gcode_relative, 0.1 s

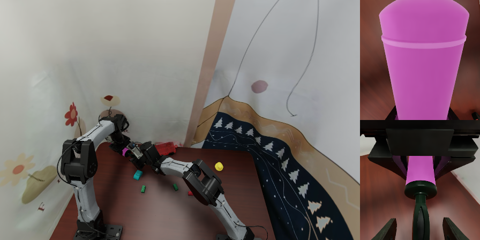R 352 235 83, 36 80 -48, 91 -41 1, 55. L 387 309 76, -1 0 -100, 91 -42 -1, 43. Camera -94 -54 865, 69 5 -72, 7 -100 1

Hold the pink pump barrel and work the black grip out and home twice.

T1 G91 G1 X-0.4 Y-0.5 Z0.2 A-0.1 B-0.1 C0.1 S39.7
T2 G91 G1 X0.0 Y0.0 Z0.0 A0.0 B0.0 C0.0 S29.9
